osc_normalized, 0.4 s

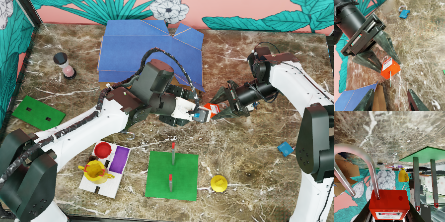R 352 -94 114, -23 79 -57, -96 -28 0, 39. L 335 -35 158, 22 -73 -64, -83 20 -52, 49. Camera -3 3 873, 41 5 -91, 6 -100 -2

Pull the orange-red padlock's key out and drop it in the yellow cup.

[0.000, 0.000, 0.000, 0.000, 0.000, 0.000, 0.48, 0.034, -0.128, -0.059, 0.104, -0.023, 0.023, 0.35]
